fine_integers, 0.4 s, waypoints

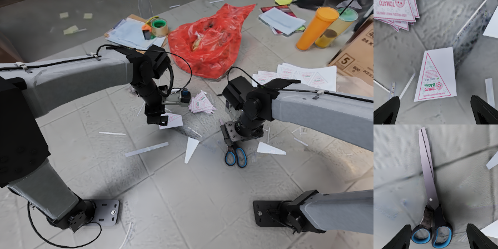R 232 -174 43, -1 -1 -100, 25 -97 0, 70. L 325 81 59, -2 -22 -98, -100 -5 3, 92. Camera 51 -6 552, 42 1 -91, 0 -100 -1
23185,-17382,4323,31129,3946,-236,7042,32450,8134,5872,21489,-20381,2092,9220

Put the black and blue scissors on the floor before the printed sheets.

23105,-17335,4234,31134,3936,-243,6986,32984,6826,4214,20792,-20904,2471,9220
